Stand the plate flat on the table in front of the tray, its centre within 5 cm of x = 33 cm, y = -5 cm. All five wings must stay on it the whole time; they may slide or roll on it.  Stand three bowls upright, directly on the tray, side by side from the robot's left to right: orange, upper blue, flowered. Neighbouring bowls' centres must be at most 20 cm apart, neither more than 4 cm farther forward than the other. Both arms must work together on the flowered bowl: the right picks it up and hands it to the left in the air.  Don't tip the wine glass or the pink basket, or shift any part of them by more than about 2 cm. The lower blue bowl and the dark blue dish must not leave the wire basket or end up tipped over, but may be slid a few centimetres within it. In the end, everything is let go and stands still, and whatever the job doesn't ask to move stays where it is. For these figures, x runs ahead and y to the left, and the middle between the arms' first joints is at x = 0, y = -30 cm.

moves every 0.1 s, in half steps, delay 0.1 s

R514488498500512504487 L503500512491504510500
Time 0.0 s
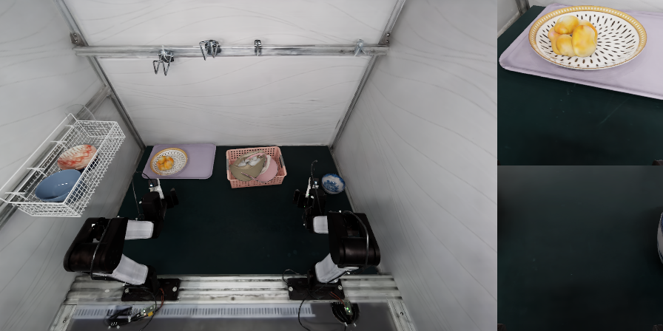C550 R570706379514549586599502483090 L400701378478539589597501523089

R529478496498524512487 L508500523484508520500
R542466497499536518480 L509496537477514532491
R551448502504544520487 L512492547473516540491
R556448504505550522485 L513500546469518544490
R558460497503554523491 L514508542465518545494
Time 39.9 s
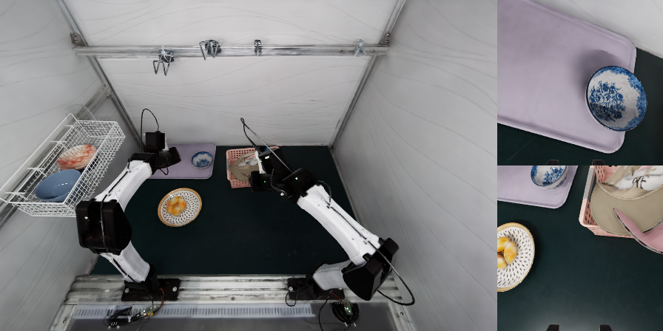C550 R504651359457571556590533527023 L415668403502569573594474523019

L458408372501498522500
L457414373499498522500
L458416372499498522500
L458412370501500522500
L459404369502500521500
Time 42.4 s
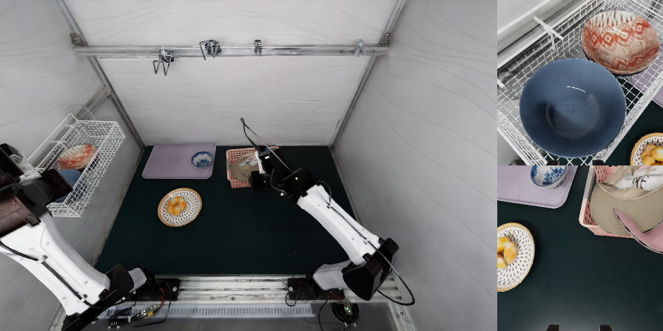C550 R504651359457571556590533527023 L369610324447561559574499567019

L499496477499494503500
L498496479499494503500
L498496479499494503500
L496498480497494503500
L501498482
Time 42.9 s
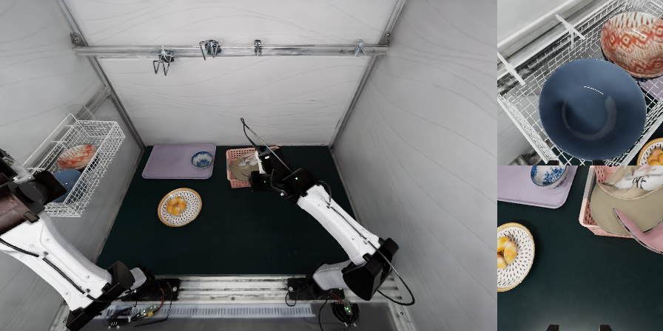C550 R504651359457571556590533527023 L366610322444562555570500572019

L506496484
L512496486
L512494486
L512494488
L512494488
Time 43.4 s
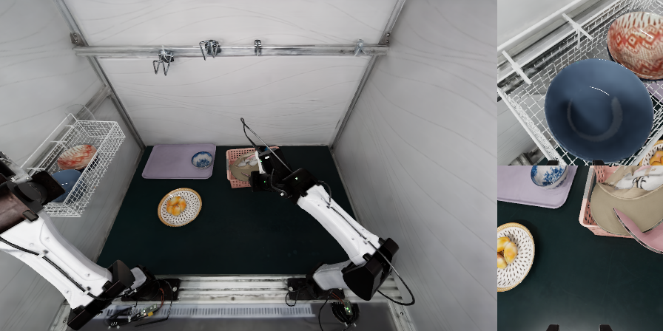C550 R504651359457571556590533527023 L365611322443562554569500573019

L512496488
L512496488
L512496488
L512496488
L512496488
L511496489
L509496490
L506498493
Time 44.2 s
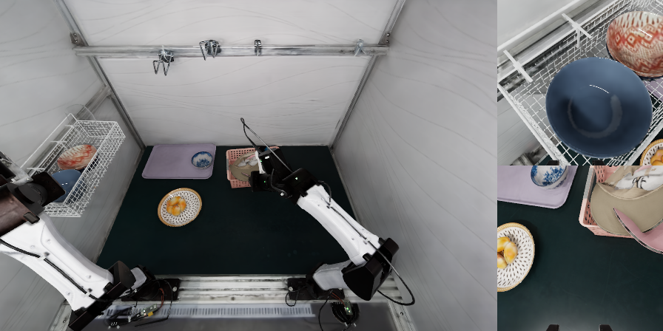C550 R504651359457571556590533527023 L366610321443562554569501572019

hold
hold
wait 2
L482508508492506501500
L463516516482514503500
L446526525474522505500
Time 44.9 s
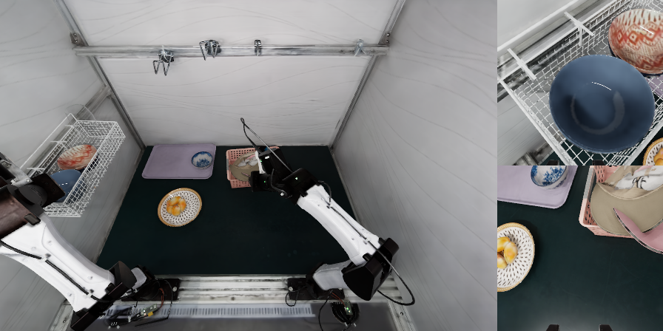C550 R504651359457571556590533527023 L365610319442562553569503572019

L438532537467532505500
L433538542463536505500
L440532539466538506500
L463522526475530507500
L479518518483524505500
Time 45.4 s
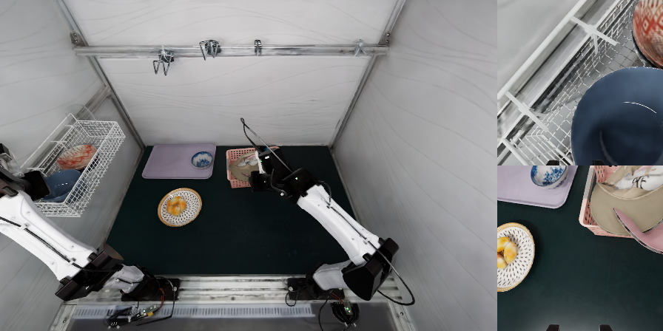C550 R504651359457571556590533527023 L350617325448572546579519559019

L487520514486520502500
L483522516488516497500
L484522518489512496500
L489524515492508492500
L498522512495506493500
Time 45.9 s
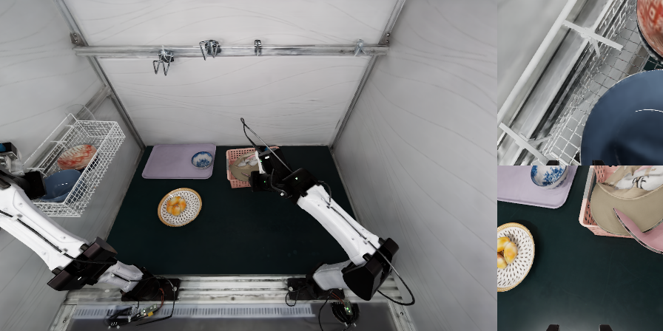C550 R504651359457571556590533527023 L346620328452576543583525549019

L502520510497504493500
L498526512496504491500
L499528513495504489500
L497532514495502489500
L497530514497502488500
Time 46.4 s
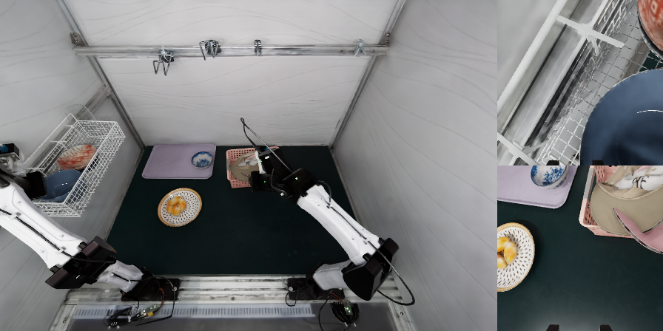C550 R504651359457571556590533527023 L345622328453578542584525548019

L498524512498502490500
L498516510499502494500
L500514511499502494500
L502512510499502494500
L502512510499502494500
L500514511499502494500
L502512510499502494500
L502512510499502494500
L502512510499502494500
L502512510499502494500
L502512510499502494500
L501510508
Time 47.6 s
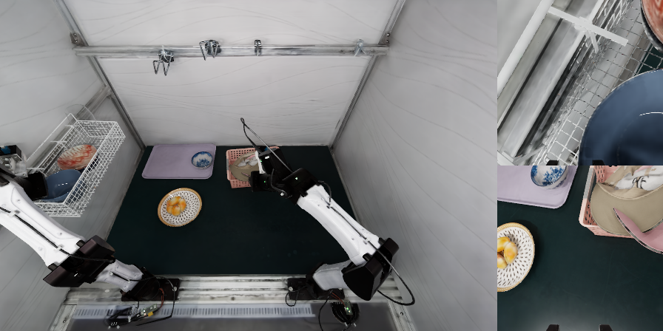C550 R504651359457571556590533527023 L345624329455580541585523548019

L502506506
L503504503
hold
hold
hold
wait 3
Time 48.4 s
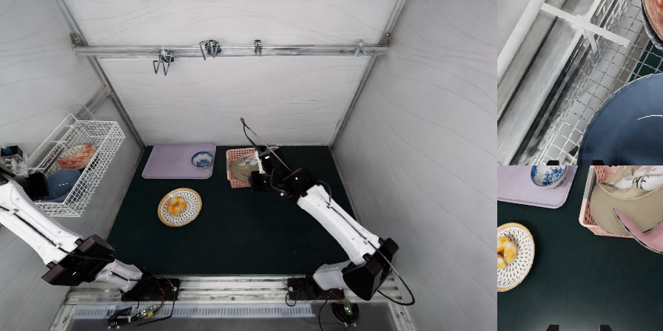C550 R504651359457571556590533527023 L345626329457581541585522547019

hold
hold
L502498499501500502481
L502496499501500502481
L498494496501498502492
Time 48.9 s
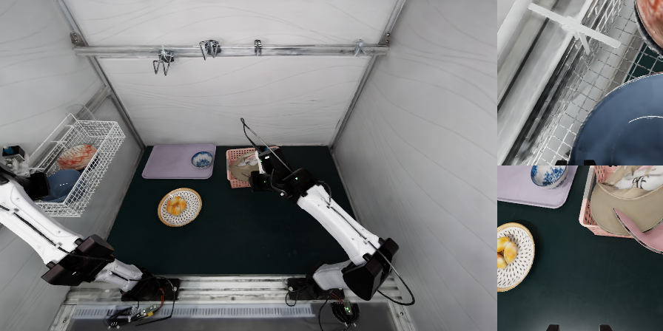C550 R504651359457571556590533527023 L345626330459581542586520546009

L498496494499498503492
L499496494499498503492
L495482493506498504492
L491468495511498506492
L490452498521500508492
L490440502526502511492
L490434502533506510494
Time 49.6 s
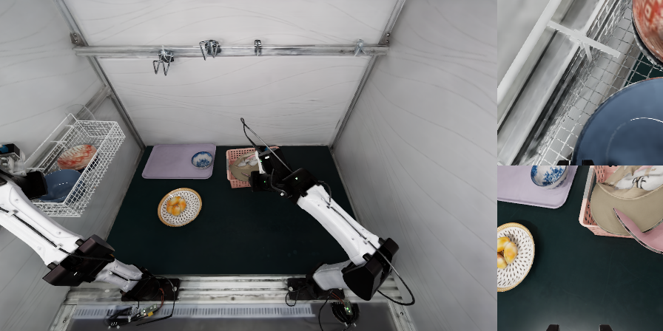C550 R504651359457571556590533527023 L345623330458578546586519548007

L490422507538510512494
L491418510542512512494
L496418515542516512494
L497438519533514512494
L495452519523512512494
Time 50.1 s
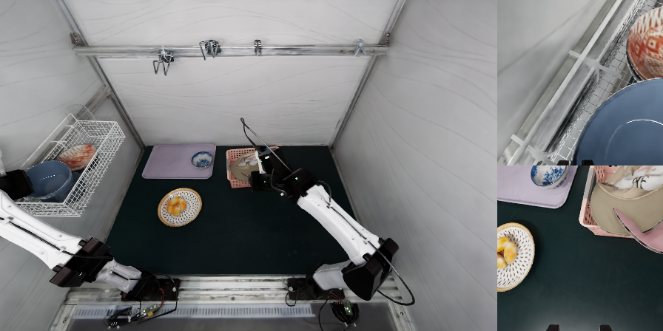C550 R504651359457571556590533527023 L344614328457567560586511550007

L494464518516510513494
L492468512512506512494
L491470508510504513494
L490470507510504513494
L490470507510504513494
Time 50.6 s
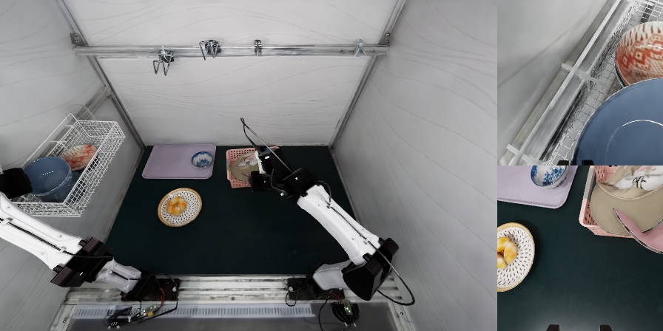C550 R504651359457571556590533527023 L345612330459565565588508547007

L490470507508502514494
L489472505508502514494
L487472506508502514494
L487472506508502514494
L489472505507502512494
L489472505507502512494
L489472505507502512494
L489472505507502512494
L489474505507502512494
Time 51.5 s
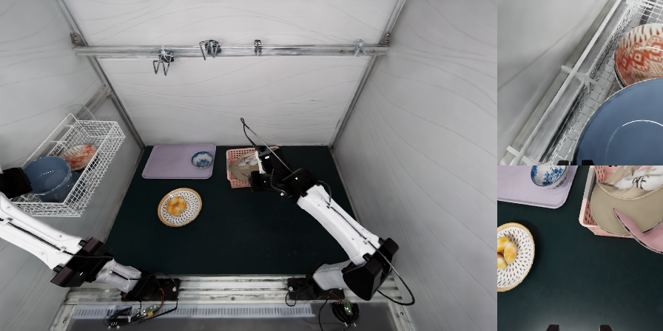C550 R504651359457571556590533527023 L345612330459564565588508547007

L491476504507502510494
L491478504507502510494
L491480504507502510494
L491480504507502510494
L491480504507502510494
L491482504506502508494
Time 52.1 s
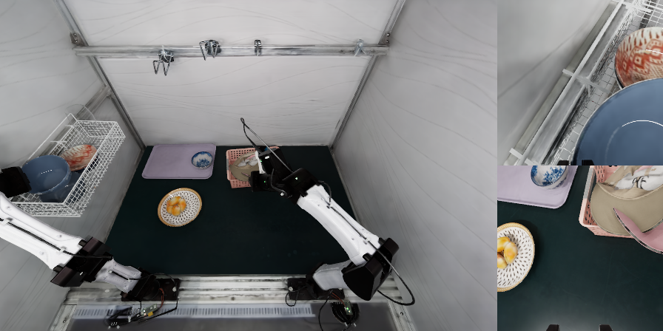C550 R504651359457571556590533527023 L344611330459563566588509547007

L493482503506502508494
L493482503506502508494
L493482503506502508494
L498464496509488511494
L503446492513476516494
L518426486517462519494
L533410480520452522494
L555420485520466517494
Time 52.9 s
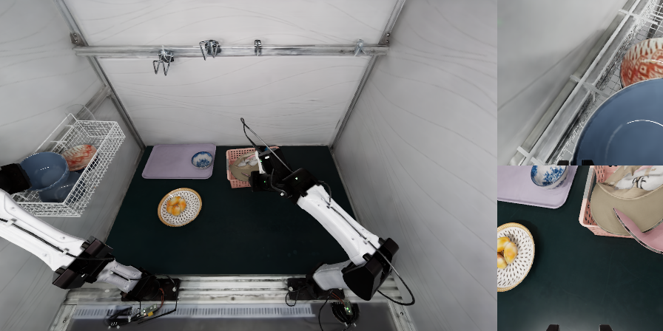C550 R504651359457571556590533527023 L346607330451560563583510554007

L565436490518482512494
L571458494516494506494
L546474496512496503494
L552488500508502499494
L559494505507508497494
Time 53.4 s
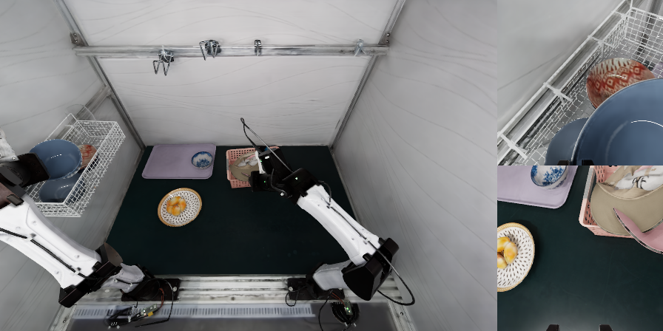C550 R504651359457571556590533527023 L360598331447552567582510557007

L574496514506516498494
L560498509506512498494
L559496505506512498494
L562496508507512497494
L574498516507516495494
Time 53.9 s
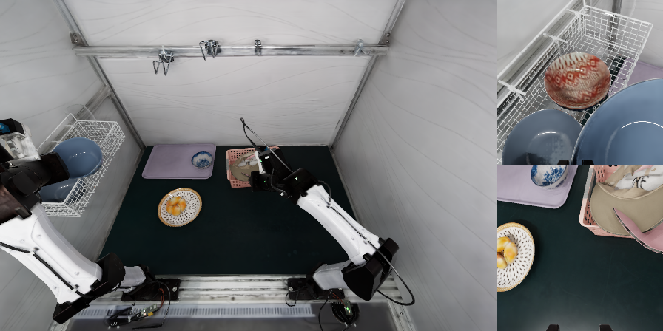C550 R504651359457571556590533527023 L374599335459551575589507544007

L555498511506510498494
L540506518506504498494
L532518530503502497494
L539524546506504498494
L522504541511500500494
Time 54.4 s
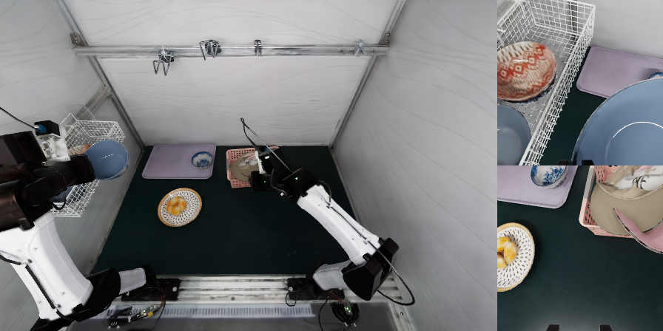C550 R504651359457571556590533527023 L389604340474556579596504528007

L503504547513492501494
L488508553513488501494
L486522565512488502494
L489512557512490502494
L488510559512490503494
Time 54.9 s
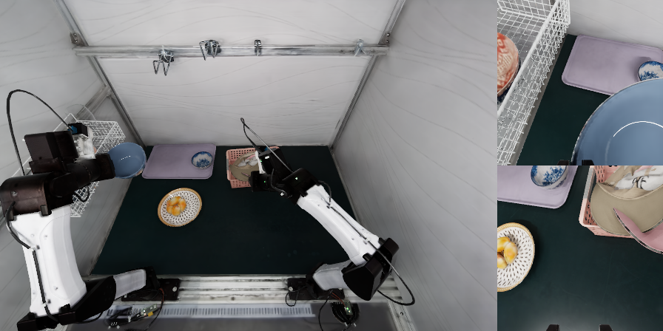C550 R504651359457571556590533527023 L393615349479561577597502525007

L485510563514490503494
L483526572510490502494
L485518561510490502494
L486518565510492502494
L485520567510492502494
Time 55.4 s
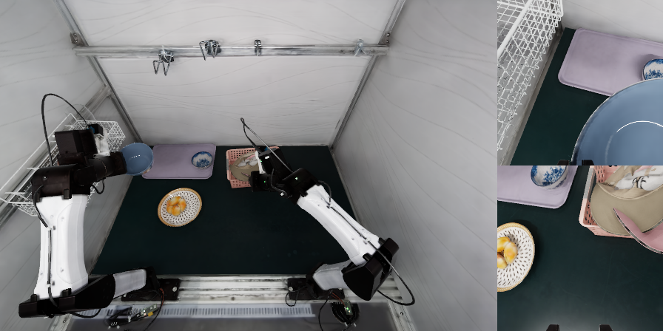C550 R504651359457571556590533527023 L393624359478563574597503526007

L487530575509492501494
L488522564507492501494
L489524566507492501494
L489524566508492503494
L488532573507490501494
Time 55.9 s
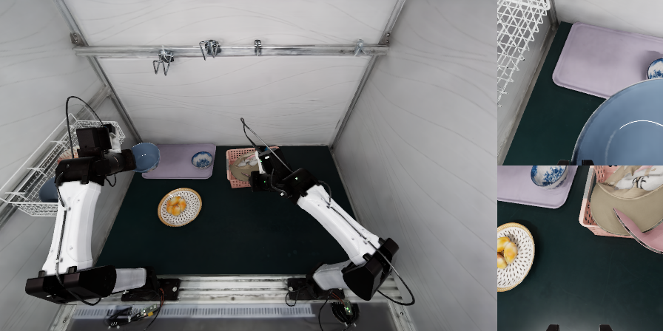C550 R504651359457571556590533527023 L392634369479566572597502526007

L487524562507492501494
L488528564507492501494
L489528566507492501494
L488536575505492502494
L490528563505492502494
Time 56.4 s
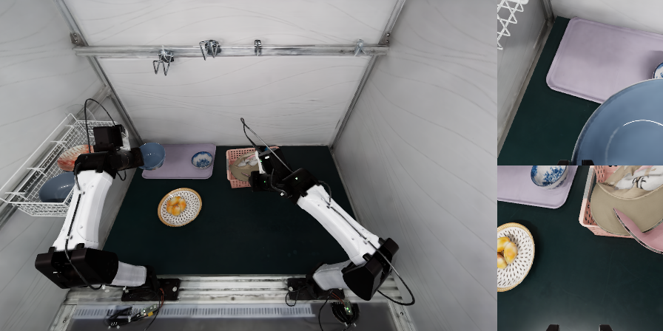C550 R504651359457571556590533527023 L391644380480569569596502527007

L490532563505492502494
L490532563505492502494
L489538572505492502494
L489530561505492502494
L490532563503492503494
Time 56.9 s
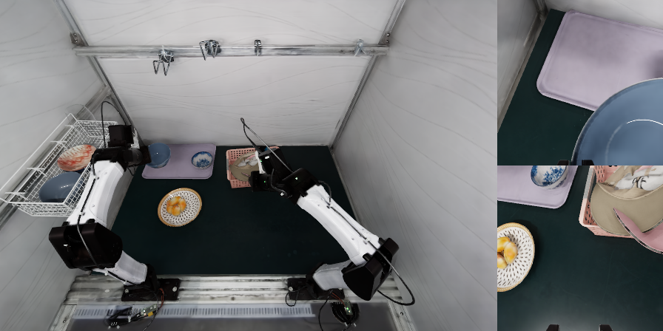C550 R504651359457571556590533527023 L391655391480573565596502527007

L491526565506492504494
L491530576506492504494
L491516565508492503494
L490512567508492503494
L489510570510492502494
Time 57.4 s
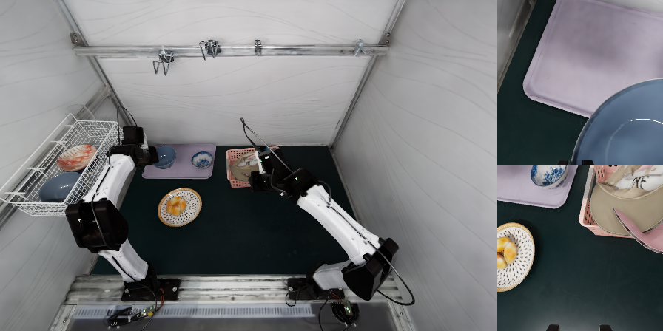C550 R504651359457571556590533527023 L390668400481578560596502528007

L489516581510492502494
L492514567508492503494
L491522565505494502494
L492522567505494502494
L492526577505494502494
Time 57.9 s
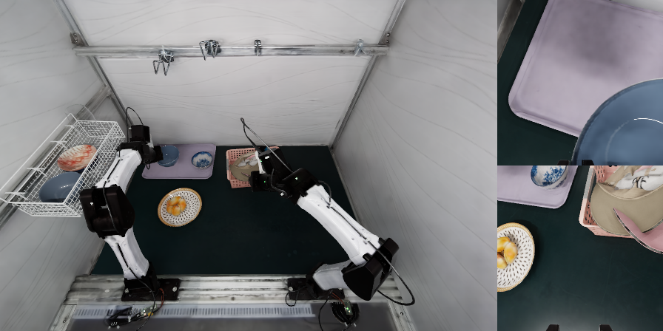C550 R504651359457571556590533527023 L389677411481579558596502529007

L493520564505494502494
L495530559503494503494
L497534558503494503494
L496540567503494503494
L497552558503494503494
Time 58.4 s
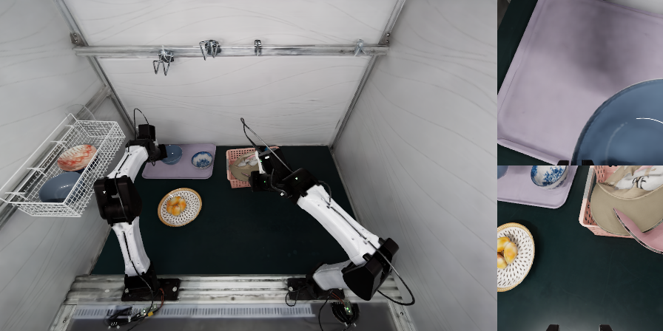C550 R504651359457571556590533527023 L388687421482581555596502529007

L495554545503494503494
L497546534506494504494
L496524530508494503494
L496518526511494504494
L497522519508496503494
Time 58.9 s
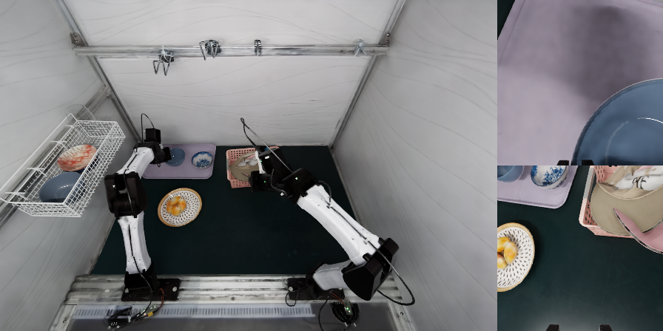C550 R504651359457571556590533527023 L388698427482582554595502530007

L498528516506496504494
L498528512504496505494
L498526510504496505494
L498524510503496503494
L498524510503496503494
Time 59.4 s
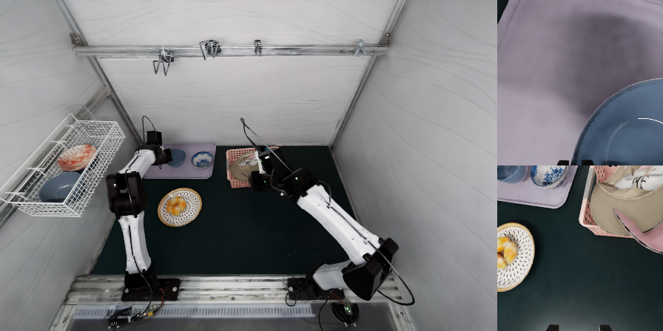C550 R504651359457571556590533527023 L388702428482581555595501530007

L498524512503496503494
L497524508502496504494
L497520508502496504494
L498516505502496504494
L498512505502496504514
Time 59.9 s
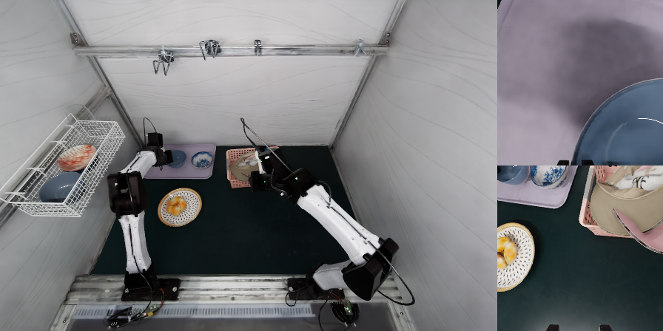C550 R504651359457571556590533527023 L388704429482581556595501530007

L498510505502496504513
L498508505502496504510
L498512501500496504500
L498514496497496503500
L498516496497496503500
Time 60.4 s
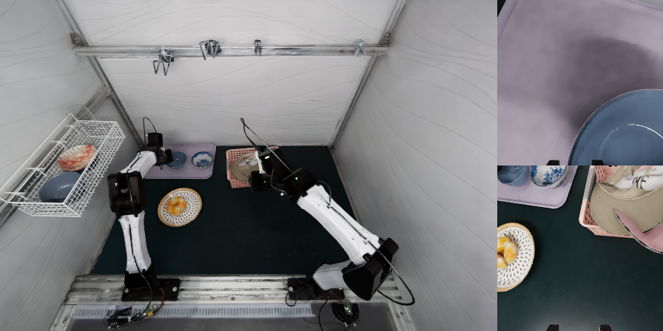C550 R504651359457571556590533527023 L388704430482579558595500530018

L497518493495496504500
L497518493495496504500
L497518493495496504500
L499518492493496505500
L498520490493496505500
L498518490493496505500
L496520491493496503500
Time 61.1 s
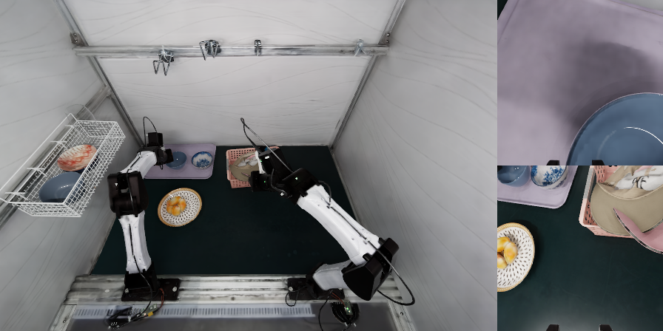C550 R504651359457571556590533527023 L388703431482579559595500530018

L496520491493496503500
L496520491493496503500
L496520491493496505500
L496518491493496505500
L496518491493496503500
L496518491494496502500
L496518491494496502500
L498520490494498502500
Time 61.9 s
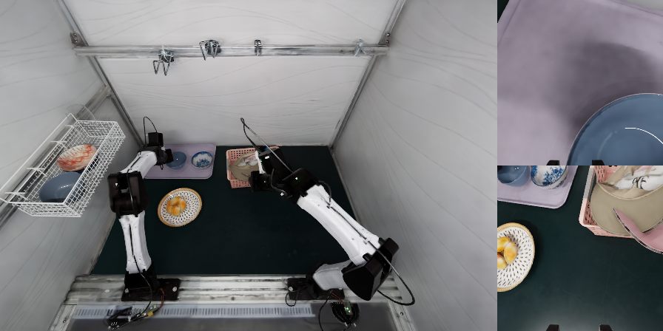C550 R504651359457571556590533527023 L388703431481579559595500530018

L496520491493498503500
L498520490493498503500
L497518493494498502500
L497518493494498502500
L497518493494498502500
L497518493494498502500
L497518493494498502500
L497518493494498502500
L499516492494498502500
L499514494
L499508494
L502506495
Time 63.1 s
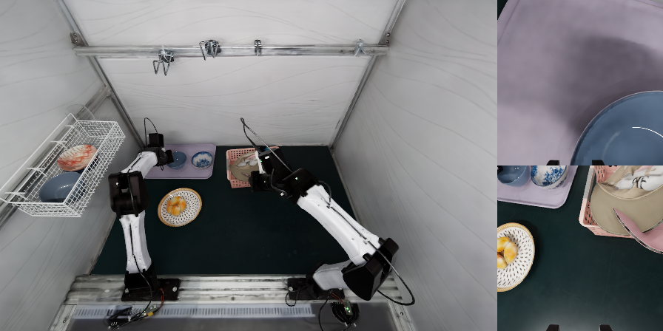C550 R504651359457571556590533527023 L388705430480579557595502531018

L502504495
L502504495
L503482492
L504458489
L505426481
L505388476
L503354455512500502500
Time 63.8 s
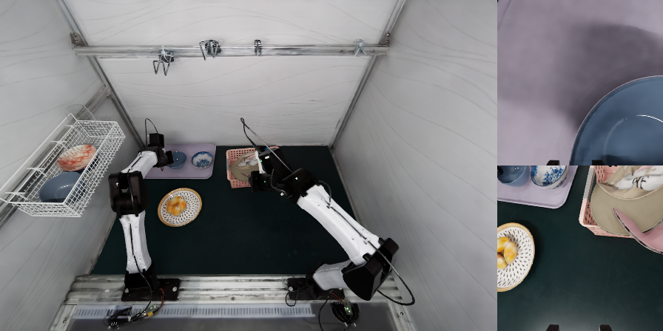C550 R504651359457571556590533527023 L388705428480582553595503531018

L501360462516500502500
L501344447521500504500
L500348435519502505500
L501356415515502504500
L501350410517504504500
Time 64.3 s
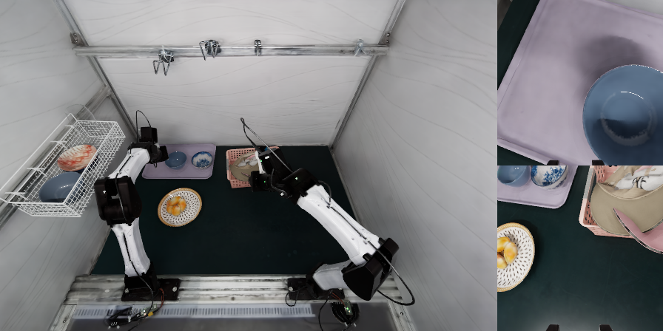C550 R504651359457571556590533527023 L389686418479579557595502532018

L497344408517504504500
L499346405517504504500
L501354402515506504500
L500364398511506504500
L498370394510506502500
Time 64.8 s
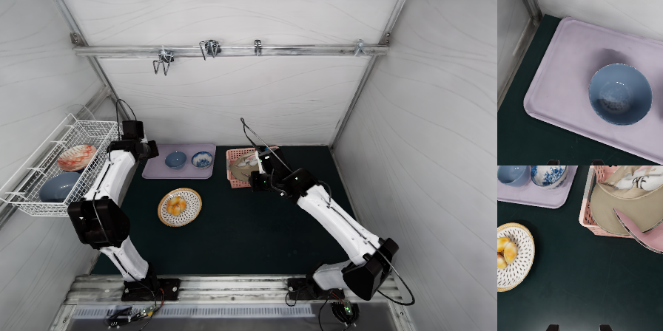C550 R504651359457571556590533527023 L390659403478572566595501531018

L497372392510506502500
L498362394512506503500
L500352393515506504500
L501348391517506504500
L495358387514504503500
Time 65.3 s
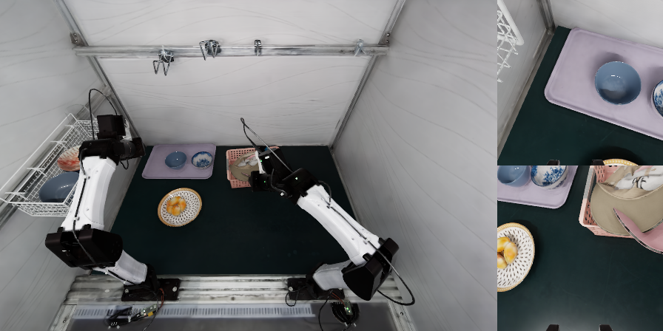C550 R504651359457571556590533527023 L390637386478568570595501530018

L489368383510500502500
L470388378507492501500
L452404373503484501500
L440438384498478501500
L438460400497476499500
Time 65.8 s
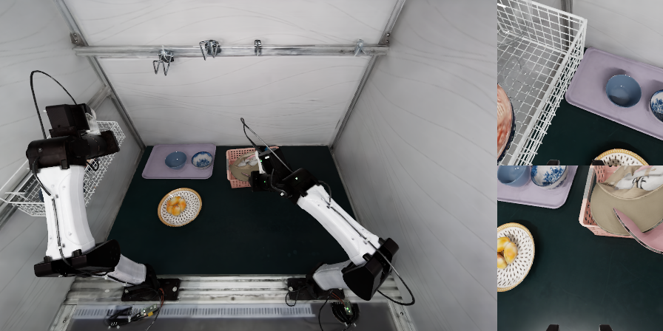C550 R504651359457571556590533527023 L383613368471561573593499537018

L439486419492476497500
L461494445495486498500
L461492454497484499500
L460494456499484498500
L453492455500482500500
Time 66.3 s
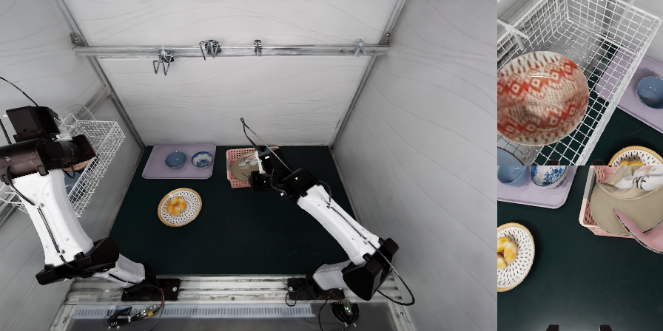C550 R504651359457571556590533527023 L371611356460565565585499552018

L457488462502482499500
L477486473503490501500
L482484477504492500500
L483486477503492501500
L481484476505492502500
